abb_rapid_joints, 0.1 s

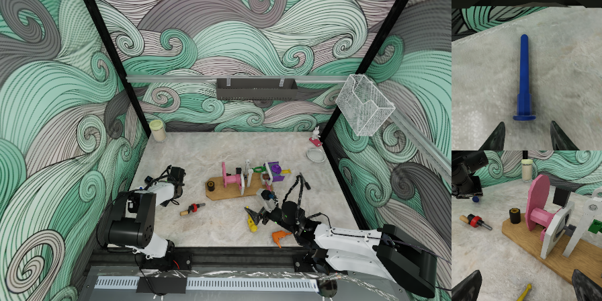R joints 51 65 11 37 3 1, 212 -48 124, 63 72 -29, 75 -66 1, 95. L joints -4 87 37 -22 -39 -64, 278 390 40, 28 61 -74, 91 -41 1, 50. Camera -132 66 861, 65 1 -76, 1 -100 0
T_ROB_R: MoveAbsJ [51.1,65.1,11.0,36.9,3.0,0.8], vmax, fine, tool0;
T_ROB_R: g_MoveTo 94.7;
T_ROB_L: MoveAbsJ [-4.3,87.4,36.6,-21.8,-39.1,-64.2], vmax, fine, tool0;
T_ROB_L: g_MoveTo 50.5;

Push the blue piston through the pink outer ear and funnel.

T_ROB_R: g_MoveTo 95.6;
T_ROB_L: MoveAbsJ [-2.6,89.6,33.9,-14.2,-38.8,-61.4], vmax, fine, tool0;
T_ROB_L: g_MoveTo 51.5;
